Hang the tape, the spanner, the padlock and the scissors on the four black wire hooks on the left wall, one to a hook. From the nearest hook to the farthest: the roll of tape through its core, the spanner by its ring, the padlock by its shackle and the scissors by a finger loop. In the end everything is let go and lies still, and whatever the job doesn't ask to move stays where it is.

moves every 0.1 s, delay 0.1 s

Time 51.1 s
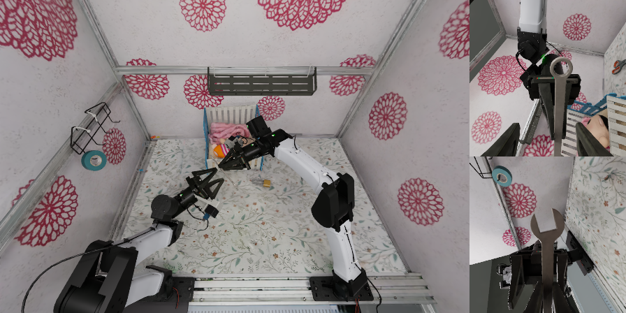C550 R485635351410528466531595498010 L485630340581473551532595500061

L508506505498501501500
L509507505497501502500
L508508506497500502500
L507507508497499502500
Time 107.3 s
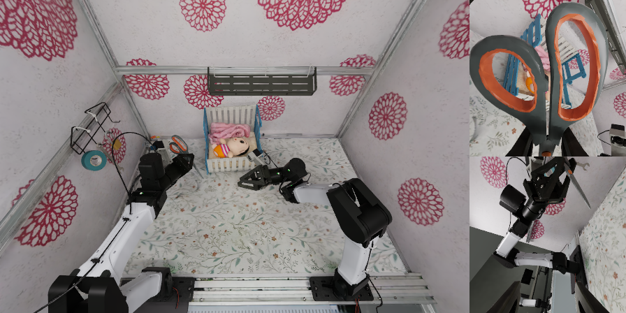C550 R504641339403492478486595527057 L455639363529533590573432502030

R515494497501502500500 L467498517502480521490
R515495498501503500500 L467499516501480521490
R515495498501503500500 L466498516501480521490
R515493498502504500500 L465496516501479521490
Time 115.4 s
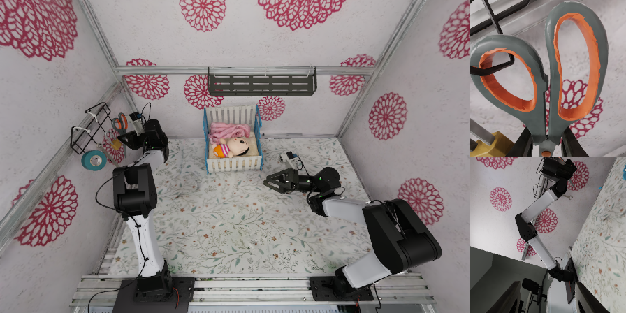C550 R527639339400492505494595530057 L375641393402497518515542590030

L500500500500499500519
L500500500500499500519
L500500500500499500517
L500502499
L500503499
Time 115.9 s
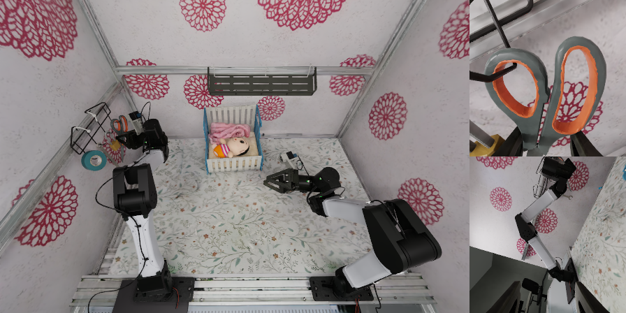C550 R527639339400492505494595530057 L375640393402497518515541590048

L500504499
L500503500
L500503500
L500502500
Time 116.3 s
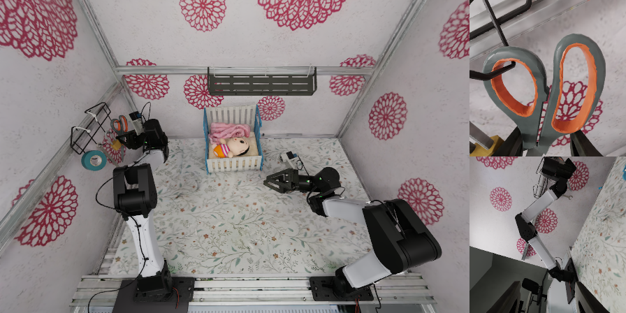C550 R527639339400492505494595530057 L375641393402497518515541590048

hold
L503500499
L506500498
L513500497
L520501496
L529500493
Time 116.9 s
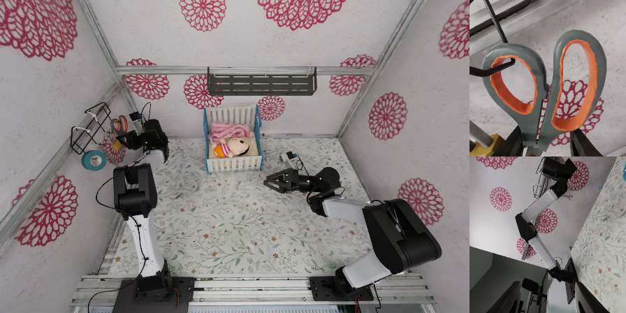C550 R527639339400492505494595530057 L375641392401497517514541590048

L538500492
L531496492
L527489490
L522484487504499500500
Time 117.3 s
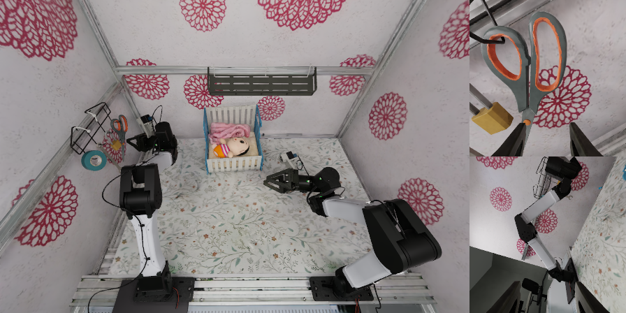C550 R527639339400492505494595530057 L385645393402498519516546588048

L521483486505499500500
L517482486505499500500
L518482489506499500500
L517483489506499500500
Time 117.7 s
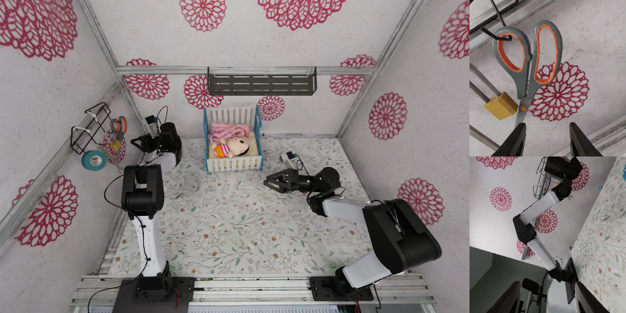C550 R527639339400492505494595530057 L389645391402498518515547587048

L515484489506499500500
L514484489506500500500
L512484490506500500500
L512483490506500500500
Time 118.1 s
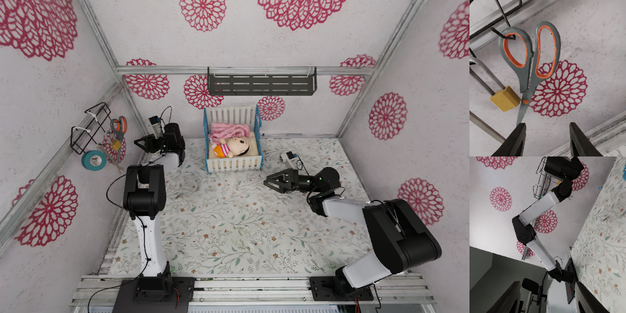C550 R527639339400492505494595530057 L393645391402497517514546587048

L513482490506500500500
L511483490505500500500
L508483491505500499500
L505484491504500499500
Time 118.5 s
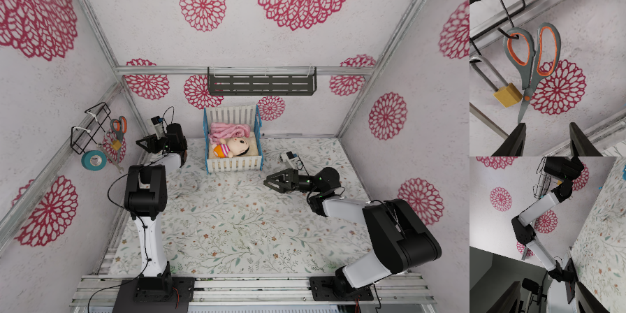C550 R527639339400492505494595530057 L395645390402497517514546588048

L505484492504500500500
L504484492504500500500
L504484493504500500500
L504486494504501500500
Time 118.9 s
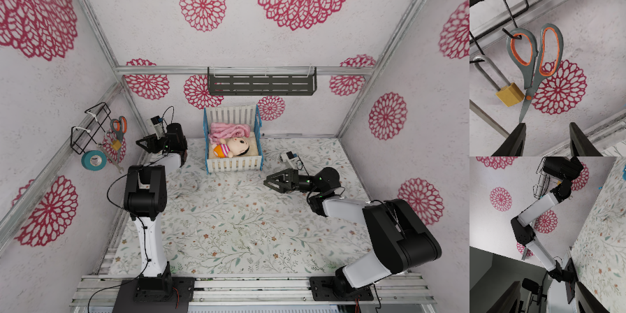C550 R527639339400492505494595530057 L395644390401497517514544589048

L504491496
L502498498
L501503500
L500504501
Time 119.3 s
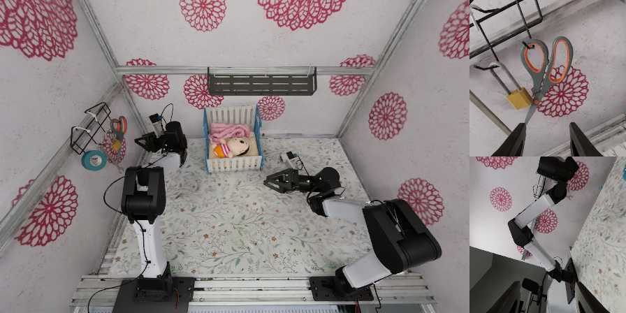C550 R527639339400492505494595530057 L396640388402496517514541590048

L500503501
L500503501
L500503501
L500503501
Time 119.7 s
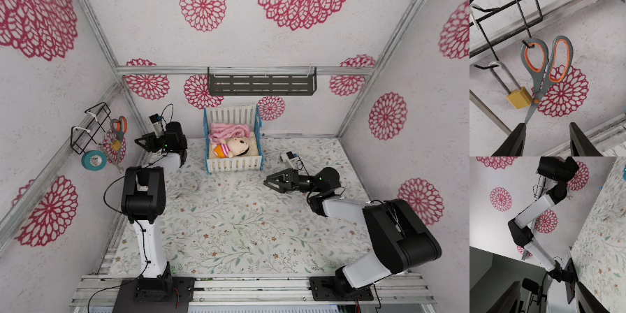C550 R527639339400492505494595530057 L396640388402496517514541590048

L500503501
L500503501
L500503501
L500502501
L500502501
L500502501
L499502501
L499502501
L500502501
L500502501
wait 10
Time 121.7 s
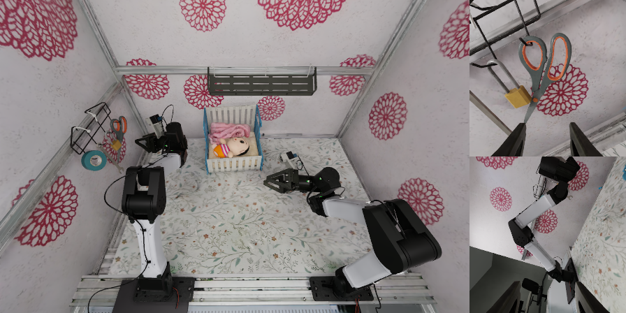C550 R527639339400492505494595530057 L396641388402496517514542590048

done
